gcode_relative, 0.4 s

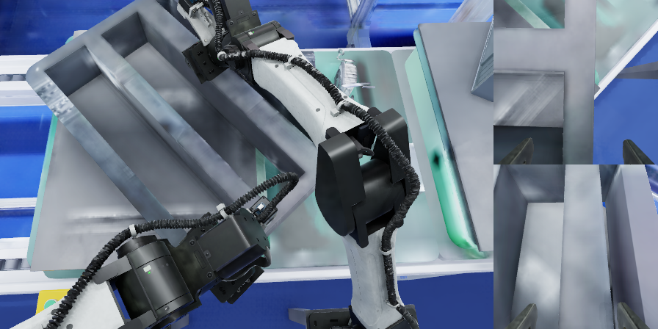R 534 56 134, 53 46 -71, 65 -76 -1, 65. L 139 6 133, 27 -30 -91, -75 -66 -1, 72. Camera 62 0 713, 36 -4 -93, -4 -100 2

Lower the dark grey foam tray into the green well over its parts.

T1 G91 G1 X7.5 Y7.0 Z-24.8 A0.0 B-0.1 C0.0 S64.7
T2 G91 G1 X6.5 Y-4.8 Z-33.6 A0.0 B-0.1 C0.1 S72.0
